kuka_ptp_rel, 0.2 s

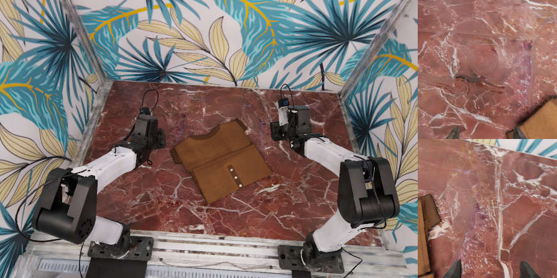R joints 11 96 56 0 2 -6, 455 -223 111, 75 12 -66, 23 -97 9, 52. L joints -13 81 42 -4 -12 -20, 379 247 106, 73 3 -69, 14 -98 11, 47. Camera -126 31 884, 54 1 -84, 5 -100 2

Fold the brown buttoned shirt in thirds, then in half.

R: PTP_REL {A1 1.24, A2 4.46, A3 7.51, A4 -6.40, A5 -1.16, A6 -1.70}
R: GRIP(41.5)
L: PTP_REL {A1 -2.26, A2 2.76, A3 4.19, A4 -6.31, A5 -1.12, A6 -4.74}
L: GRIP(35.0)
